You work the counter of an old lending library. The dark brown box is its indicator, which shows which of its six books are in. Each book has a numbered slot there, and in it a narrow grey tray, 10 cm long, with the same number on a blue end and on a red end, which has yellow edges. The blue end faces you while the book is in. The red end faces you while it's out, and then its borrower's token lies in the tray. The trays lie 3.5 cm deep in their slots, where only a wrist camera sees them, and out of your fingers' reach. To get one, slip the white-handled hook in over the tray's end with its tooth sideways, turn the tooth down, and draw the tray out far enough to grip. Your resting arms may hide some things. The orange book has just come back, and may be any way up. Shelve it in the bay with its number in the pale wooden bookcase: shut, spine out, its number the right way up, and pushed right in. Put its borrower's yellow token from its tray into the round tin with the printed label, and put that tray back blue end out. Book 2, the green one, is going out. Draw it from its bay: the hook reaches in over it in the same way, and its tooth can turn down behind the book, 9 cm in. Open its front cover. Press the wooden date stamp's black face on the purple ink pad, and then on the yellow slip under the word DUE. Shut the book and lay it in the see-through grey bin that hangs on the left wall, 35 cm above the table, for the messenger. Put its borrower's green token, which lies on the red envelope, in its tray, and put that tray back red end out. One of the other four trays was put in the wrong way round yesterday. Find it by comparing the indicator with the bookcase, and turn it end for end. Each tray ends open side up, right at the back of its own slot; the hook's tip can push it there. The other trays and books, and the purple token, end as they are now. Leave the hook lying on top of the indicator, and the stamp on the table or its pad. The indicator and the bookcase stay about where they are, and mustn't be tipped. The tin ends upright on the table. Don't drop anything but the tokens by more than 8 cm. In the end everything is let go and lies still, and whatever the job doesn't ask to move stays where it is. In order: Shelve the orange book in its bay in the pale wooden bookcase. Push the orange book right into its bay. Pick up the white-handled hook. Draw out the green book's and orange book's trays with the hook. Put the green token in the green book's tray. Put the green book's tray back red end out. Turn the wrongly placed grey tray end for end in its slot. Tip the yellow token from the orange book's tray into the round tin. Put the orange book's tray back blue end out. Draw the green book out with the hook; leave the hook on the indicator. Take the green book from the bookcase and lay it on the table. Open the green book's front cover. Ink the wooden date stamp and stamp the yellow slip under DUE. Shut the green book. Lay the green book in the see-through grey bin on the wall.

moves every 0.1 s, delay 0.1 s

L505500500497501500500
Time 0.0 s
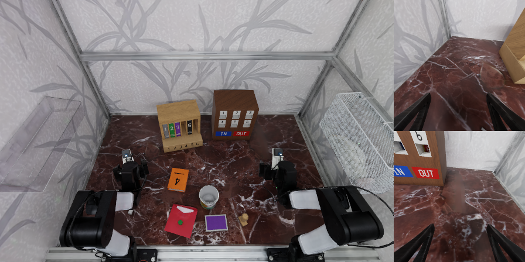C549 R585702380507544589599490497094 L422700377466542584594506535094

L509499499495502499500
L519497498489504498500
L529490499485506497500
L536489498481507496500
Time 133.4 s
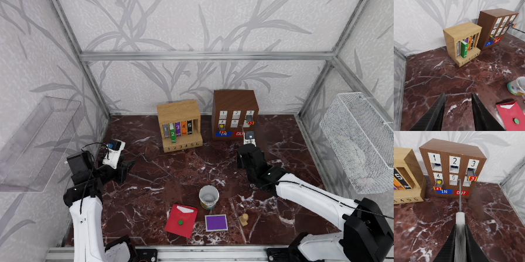C549 R550672377506548588599488500015 L434662358537550578591499458045

R492498516503499506490
R494497517502499504490
R493496517502499503490
R492493517503498503490
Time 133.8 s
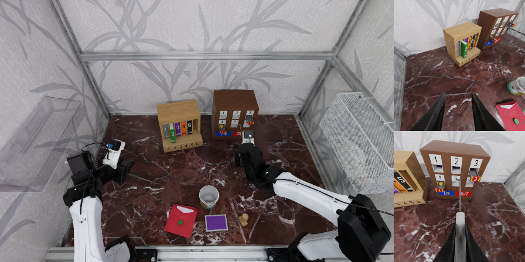C549 R549674380505548588600491499015 L434662358537550578591499458045

R492490516503498504490
R493489516504498504490
R493489516504498503490
R493490514503498502490
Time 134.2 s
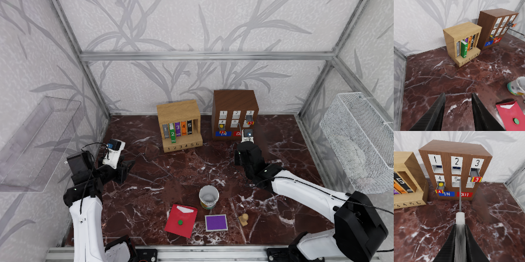C549 R548674382504547588600493500015 L434662358537550578591499458045

R493490513503498502490
R494490511503498502490
R495491510502499502490
R495492510
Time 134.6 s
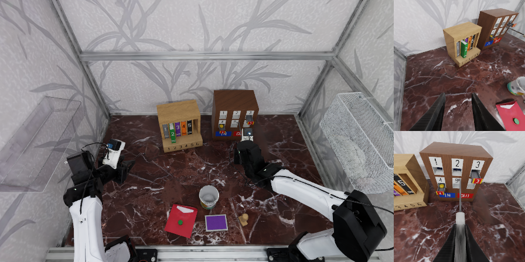C549 R548673382503547588600493500015 L434662358537550578591499458045

R495492510
R495494509
R496495509
R496494509
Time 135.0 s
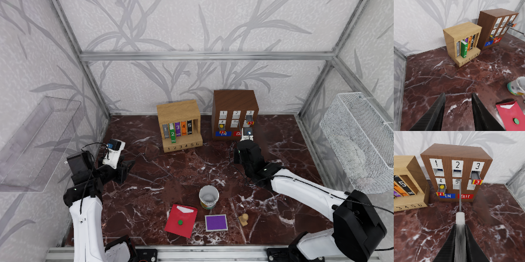C549 R547673383503546589600494500015 L434662358537550578591499458045

R496494509
R496494509
R496494509
R496495509
R496495507
R496496506
R497496506
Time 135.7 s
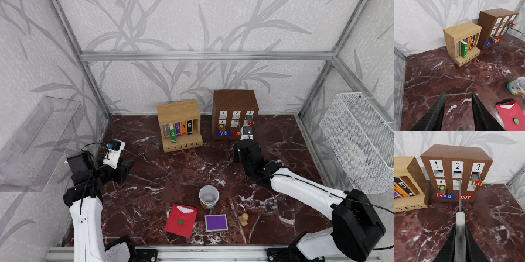C549 R547672384503546589600494500015 L434662358537550578591499458045

R497496505
R497496505
R497496505
R497496505
R497496505
R497496505
R498496504
R498497503
R499498502
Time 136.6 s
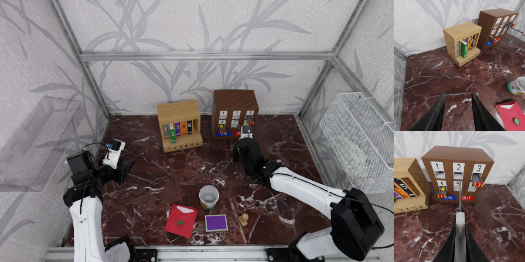C549 R547672385502546589600495500015 L434662358537550578591499458045

R499498502
R499498504
R499498506
R498498509
R498497510
R498497509
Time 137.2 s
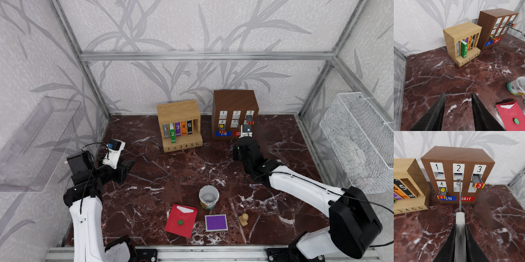C549 R546672386502546589600495500015 L434662358537550578591499458045

R498497507
R498498505
R498498503
R499498502
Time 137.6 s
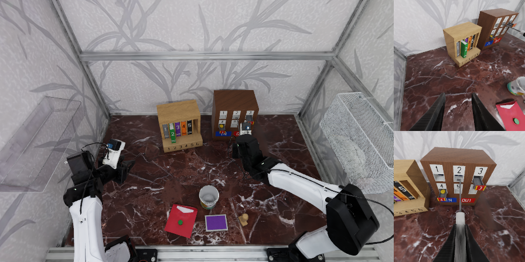C549 R546672388502546589600495500015 L434662358537550578591499458045

R499498502
R499498502
R499498502
R500498502
R500498501
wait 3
R499499504
R499499507
R499499507
R500499507501499500490
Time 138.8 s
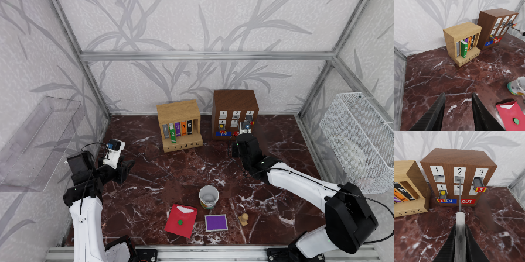C549 R546671390502546589600495500015 L434662358537550578591499458045

R500498507
R499497509
R499497510
R498497508
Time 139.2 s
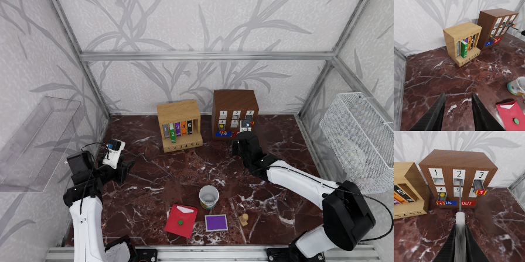C549 R546671392502545589600495500016 L434662358537550578591499458045

R499496506
R499494505
R499493504500500499490
R500492504
